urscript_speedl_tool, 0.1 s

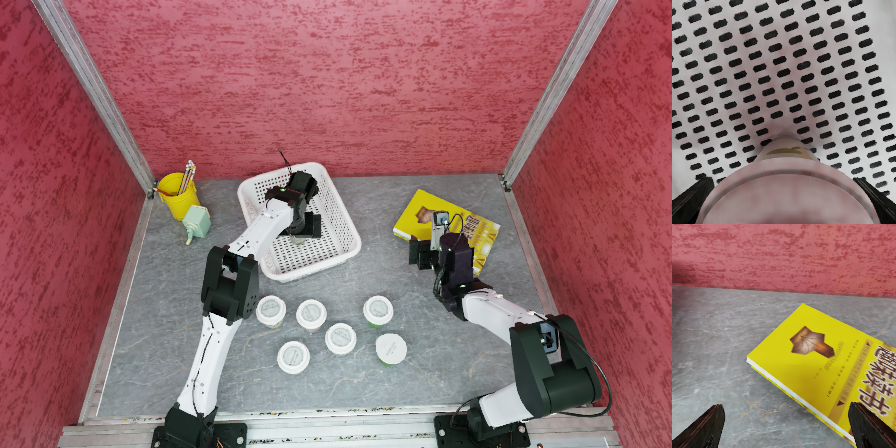R 251 859 557, -7 43 90, 99 -5 10, 83. L -98 960 635, -2 96 29, 100 2 3, 93. Camera 1001, 1 82 57, 100 -1 0

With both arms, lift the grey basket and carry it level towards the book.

speedl(in_tool([0.052, -0.111, 0.046, 0.15, -0.28, -0.08]), a=5) # right
rq_move(45) # right
speedl(in_tool([0.001, -0.001, -0.086, 0.01, -0.02, 0.00]), a=5) # left
rq_move(0) # left
